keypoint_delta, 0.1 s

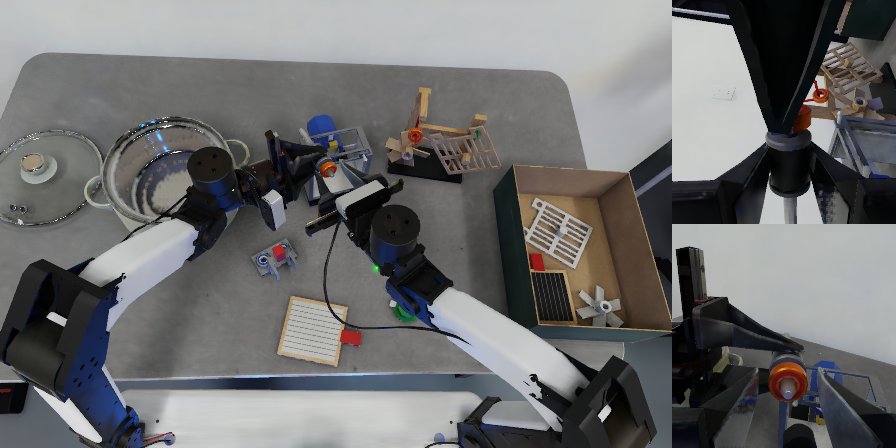R 28 606 375, -48 15 86, 87 1 49, 40. L 10 615 411, 90 1 45, 6 99 -14, 27. Camera 852, 5 90 43, 100 -6 0

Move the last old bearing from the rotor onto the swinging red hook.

R500503502494500498502500503 L500500500499474504501526496
